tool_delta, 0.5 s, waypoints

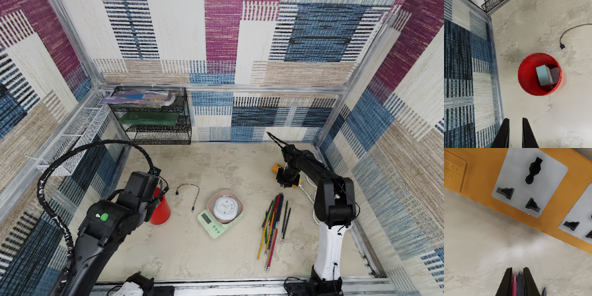R 329 835 513, 1 100 6, 93 1 -36, 12. L -253 578 298, -31 73 61, 86 49 -16, 12. Camera 872, 2 74 67, 100 -2 0

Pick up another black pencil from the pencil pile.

R497507523498495500499 L517662503470504490499
